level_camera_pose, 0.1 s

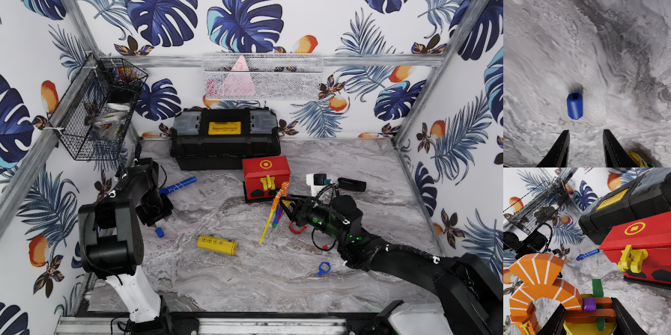R 95 686 434, -75 16 64, 59 61 54, 41. L -306 830 440, -4 100 -1, 79 4 61, 34. Camera 900, 0 78 63, 100 0 0
R524672359425516564559561554041 L424708360496600499579504561034

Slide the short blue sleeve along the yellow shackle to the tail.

R523671359425516564558563552000 L422709357493600493577510563035
